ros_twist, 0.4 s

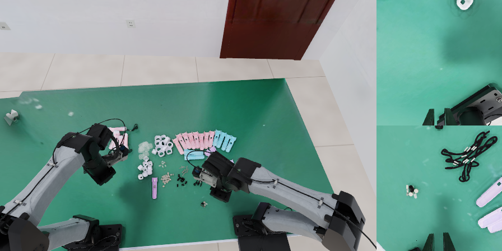R 121 -151 97, 8 17 -98, 89 -46 0, 11. L 177 253 136, -7 2 -100, -71 -70 4, 12. Camera -85 -31 900, 52 -3 -85, -7 -100 0

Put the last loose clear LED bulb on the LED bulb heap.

right_twist: {linear: {x: -0.036, y: 0.049, z: -0.059}, angular: {x: -0.11, y: 0.02, z: 0.37}}
right_gripper: {position: 0.012}
left_twist: {linear: {x: 0.000, y: -0.001, z: 0.016}, angular: {x: -0.03, y: -0.09, z: 0.01}}
left_gripper: {position: 0.012}
